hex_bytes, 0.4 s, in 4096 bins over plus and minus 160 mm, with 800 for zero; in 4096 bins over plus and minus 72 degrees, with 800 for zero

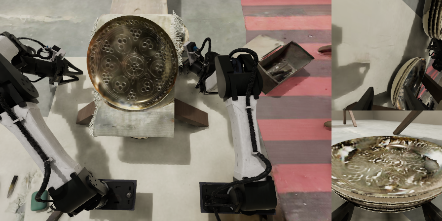R 59 653 523, -68 16 71, 72 -1 69, 94. L -367 589 380, 66 72 21, 69 -69 21, 42. Camera 699, -1 93 36, 100 1 0

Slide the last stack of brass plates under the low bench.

7F97DC8917E37EF80D0008008008008008008008DD
